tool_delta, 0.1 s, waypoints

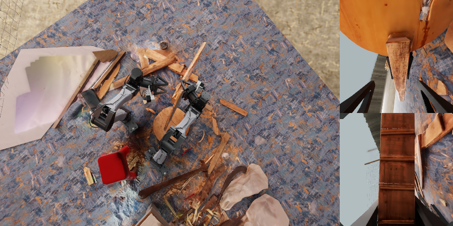R 66 1221 387, -59 12 80, -16 95 -26, 53. L -32 1186 352, 97 7 -23, -12 97 -22, 84. Camera 1418, 0 99 17, 100 0 0

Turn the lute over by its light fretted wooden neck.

R498494499499502496459 L500500500500500500499
